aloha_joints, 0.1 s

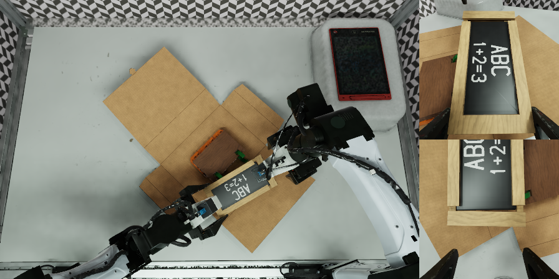R joints 18 98 84 -74 -13 -102, 285 -171 130, -6 21 -98, 87 49 6, 73. L joints -59 86 18 44 -1 5, 192 -12 72, 48 -77 -42, -87 -50 -7, 84. Camera 155 7 851, 25 -1 -97, -1 -100 1
[-1.023, 1.496, 0.313, 0.768, -0.015, 0.089, 0.92, 0.317, 1.718, 1.464, -1.296, -0.218, -1.775, 0.80]

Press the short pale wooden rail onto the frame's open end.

[-1.023, 1.491, 0.314, 0.749, -0.021, 0.082, 0.75, 0.326, 1.723, 1.449, -1.285, -0.200, -1.776, 0.77]
